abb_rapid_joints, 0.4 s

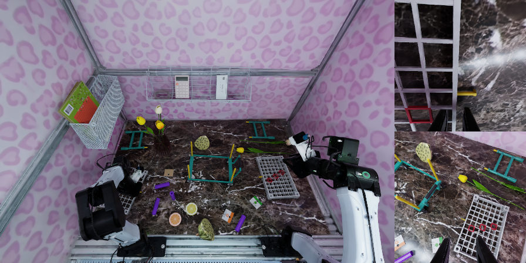R joints -16 59 75 -68 -28 -31, 254 -290 303, 64 30 -70, 42 -91 0, 28. L joints 21 90 48 -49 1 35, 221 383 23, -3 -3 -100, -24 -97 4, 18. Camera -81 59 886, 63 1 -77, 0 -100 -1
T_ROB_R: MoveAbsJ [-15.6,59.2,75.5,-67.8,-28.1,-30.6], vmax, fine, tool0;
T_ROB_R: g_MoveTo 27.7;
T_ROB_L: MoveAbsJ [20.7,90.1,47.7,-48.8,0.9,34.8], vmax, fine, tool0;
T_ROB_L: g_MoveTo 18.2;

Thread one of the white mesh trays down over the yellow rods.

T_ROB_R: g_MoveTo 28.4;
T_ROB_L: MoveAbsJ [20.5,91.4,48.4,-48.9,0.7,34.6], vmax, fine, tool0;
T_ROB_L: g_MoveTo 16.1;
